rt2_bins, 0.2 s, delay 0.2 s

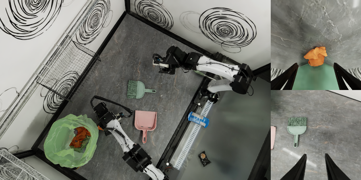R 325 -262 144, 51 24 -82, 42 -91 -1, 46. L 452 213 45, 15 32 -94, -86 51 3, 91. Camera 282 127 1224, 10 -17 -98, -86 -51 0

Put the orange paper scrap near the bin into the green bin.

0 128 128 128 128 128 128 127 128 128 126 128 129 127 1
